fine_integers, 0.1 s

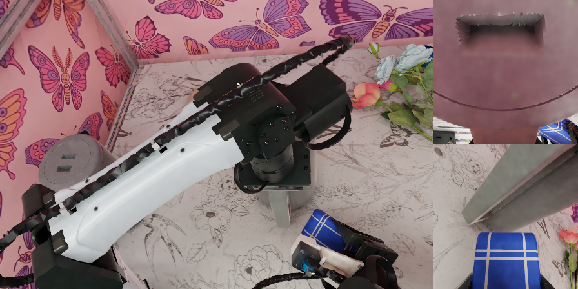R 162 -35 132, 75 44 -49, 66 -46 59, 51. L 228 53 216, 18 1 -98, 4 -100 0, 34. Camera -2 4 700, 50 27 -82, 14 -96 -23
16163,-3488,13228,21045,15718,15179,5113,22756,5294,21566,-31220,-622,-2841,3408

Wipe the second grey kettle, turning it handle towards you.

15028,-3183,15297,18827,15566,14892,1044,22467,5423,21469,-31273,-443,-2704,0
